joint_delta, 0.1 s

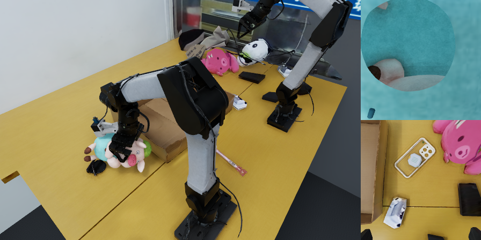R joints -12 77 97 -84 -6 -12, 276 -349 310, 45 1 -90, 3 -100 1, 95. L joints -1 95 66 -55 -7 -29, 313 324 90, 11 12 -99, 47 -88 -5, 85. Camera -134 586 651, 48 -58 -66, -77 -64 1

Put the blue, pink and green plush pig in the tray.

L493467561409510536493
